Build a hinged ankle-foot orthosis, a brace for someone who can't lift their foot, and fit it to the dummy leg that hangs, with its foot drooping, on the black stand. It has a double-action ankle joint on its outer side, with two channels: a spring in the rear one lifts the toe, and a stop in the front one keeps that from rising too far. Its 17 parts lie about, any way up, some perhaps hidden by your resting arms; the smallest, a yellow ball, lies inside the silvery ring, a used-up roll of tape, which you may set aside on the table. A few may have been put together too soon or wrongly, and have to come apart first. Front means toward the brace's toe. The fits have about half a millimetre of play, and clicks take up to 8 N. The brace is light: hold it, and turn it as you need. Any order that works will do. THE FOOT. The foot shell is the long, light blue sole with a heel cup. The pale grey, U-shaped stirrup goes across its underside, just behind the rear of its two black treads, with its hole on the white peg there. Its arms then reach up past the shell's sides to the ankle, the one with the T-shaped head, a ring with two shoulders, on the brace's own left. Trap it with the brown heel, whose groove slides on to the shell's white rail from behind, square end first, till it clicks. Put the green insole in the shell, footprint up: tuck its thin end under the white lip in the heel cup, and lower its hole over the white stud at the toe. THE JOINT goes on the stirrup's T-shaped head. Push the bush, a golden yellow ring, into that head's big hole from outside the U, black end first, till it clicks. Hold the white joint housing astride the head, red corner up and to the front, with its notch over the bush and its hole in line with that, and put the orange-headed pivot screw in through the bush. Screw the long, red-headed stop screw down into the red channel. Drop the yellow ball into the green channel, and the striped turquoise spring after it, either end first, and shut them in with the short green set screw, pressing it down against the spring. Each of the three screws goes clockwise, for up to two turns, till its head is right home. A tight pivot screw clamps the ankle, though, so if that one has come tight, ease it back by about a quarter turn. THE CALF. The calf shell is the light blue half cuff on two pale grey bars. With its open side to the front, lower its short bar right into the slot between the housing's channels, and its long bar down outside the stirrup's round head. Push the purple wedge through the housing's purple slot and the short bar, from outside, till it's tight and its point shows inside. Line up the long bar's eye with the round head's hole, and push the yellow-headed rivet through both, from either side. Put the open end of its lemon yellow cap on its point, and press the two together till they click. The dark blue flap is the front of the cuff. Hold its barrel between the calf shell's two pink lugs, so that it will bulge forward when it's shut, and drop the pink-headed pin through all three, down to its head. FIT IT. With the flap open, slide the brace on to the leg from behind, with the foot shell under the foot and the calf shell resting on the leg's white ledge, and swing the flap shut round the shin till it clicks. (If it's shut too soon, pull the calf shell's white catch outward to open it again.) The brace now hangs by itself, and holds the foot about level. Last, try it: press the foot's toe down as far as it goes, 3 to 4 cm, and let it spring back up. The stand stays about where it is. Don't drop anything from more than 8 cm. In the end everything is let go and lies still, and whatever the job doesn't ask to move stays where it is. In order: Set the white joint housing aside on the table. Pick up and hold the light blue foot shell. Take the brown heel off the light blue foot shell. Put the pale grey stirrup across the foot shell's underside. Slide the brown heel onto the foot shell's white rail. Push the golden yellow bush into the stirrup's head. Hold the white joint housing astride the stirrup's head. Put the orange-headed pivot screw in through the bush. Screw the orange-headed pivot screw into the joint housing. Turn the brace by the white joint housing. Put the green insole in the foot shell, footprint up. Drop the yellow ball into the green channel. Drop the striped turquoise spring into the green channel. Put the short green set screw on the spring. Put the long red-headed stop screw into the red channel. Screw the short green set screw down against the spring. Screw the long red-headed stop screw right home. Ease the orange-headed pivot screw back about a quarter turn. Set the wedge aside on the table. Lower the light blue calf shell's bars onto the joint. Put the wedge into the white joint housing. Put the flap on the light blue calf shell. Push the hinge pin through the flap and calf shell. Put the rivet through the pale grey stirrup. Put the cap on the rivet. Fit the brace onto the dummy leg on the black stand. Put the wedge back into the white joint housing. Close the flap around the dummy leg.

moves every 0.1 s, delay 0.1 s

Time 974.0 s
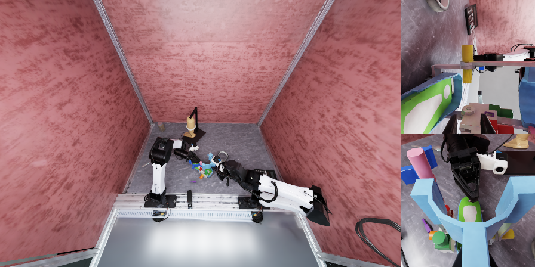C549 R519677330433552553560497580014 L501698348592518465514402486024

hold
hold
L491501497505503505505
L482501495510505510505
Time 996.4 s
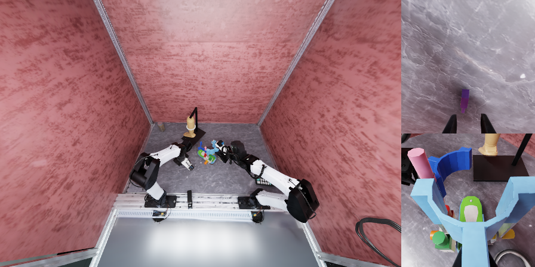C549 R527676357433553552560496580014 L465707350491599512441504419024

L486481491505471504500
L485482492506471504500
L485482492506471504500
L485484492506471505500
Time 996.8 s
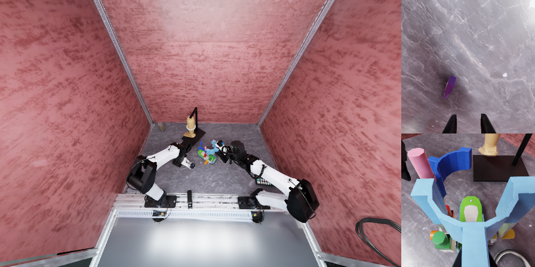C549 R527676357433553552560496580014 L461704346485598511465505406024

L485486491506471505500
L486487492506471505500
L485486492507471505500
L486487493507471505500
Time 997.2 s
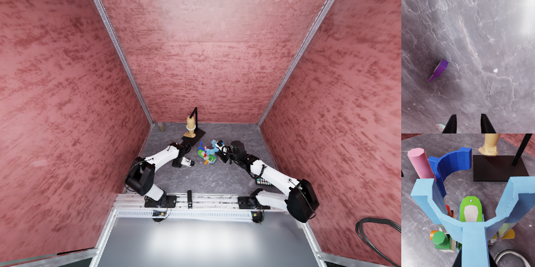C549 R527676357433553552560496580014 L458703344479597509492507401024

L486488493507471506500
L487489494508471506500
L488489495509472506500
L489489496510472506500
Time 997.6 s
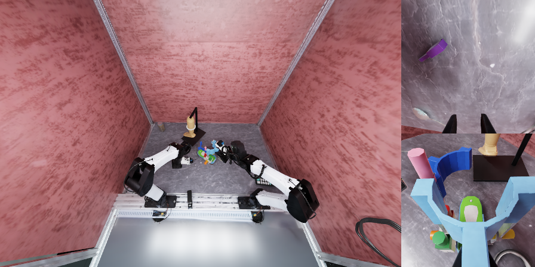C549 R527676357433553552560496580014 L455702341473596507519512403024

L490489497510472506500
L491490498511472506500
L492490498511472506500
L493491500512473506500
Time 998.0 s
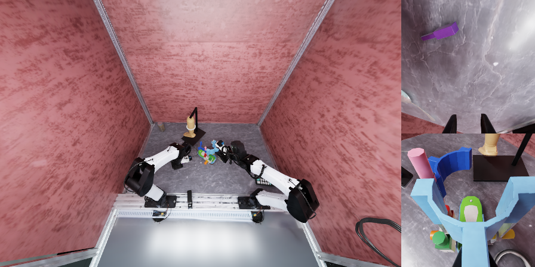C549 R527676357433553552560496580014 L453701340469595506544520412024

L494492501513473507500
L495493502514473507500
L496494503514473507500
L497494504515473506500
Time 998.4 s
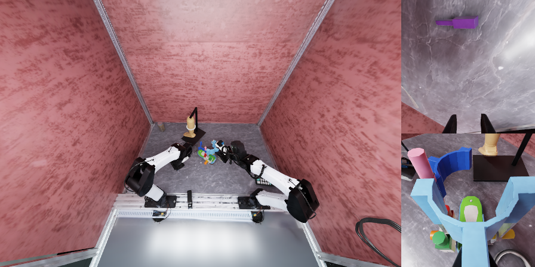C549 R527676357433553552560496580014 L453701339465593507564530429024

L498495505516474506500
L499495507517474506500
L500495508518475506500
L501496509519475505500
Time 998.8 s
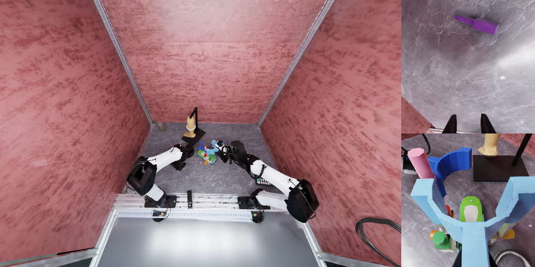C549 R527676357433553552560496580014 L454702339461591509578539450024

L503496511520476505500
L505497513522476504500
L507497514523476503500
L508497515524477502500
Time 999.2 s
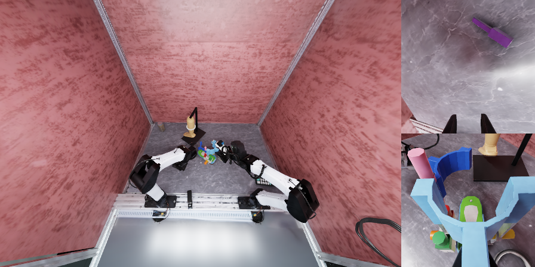C549 R527676357433553552560496580014 L456703340456589513586546475024

L509497515524477502500
L509498516525478501500
L510499516526479501500
L510499516527479500500
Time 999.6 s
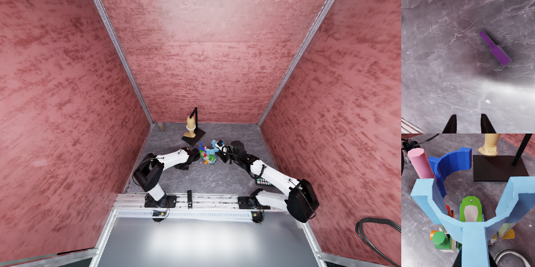C549 R527676357433553552560496580014 L460704341454587520589546502024

L510500515527480500500
L509501514527480499500
L509501514527481499500
L508502513527481499500
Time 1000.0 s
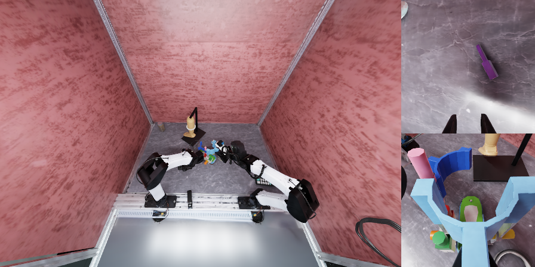C549 R527676357433553552560496580014 L465706343453583530588539528024

L507503512527482499500
L505503511528483499500
L503503510527485499500
L500500509522488501500
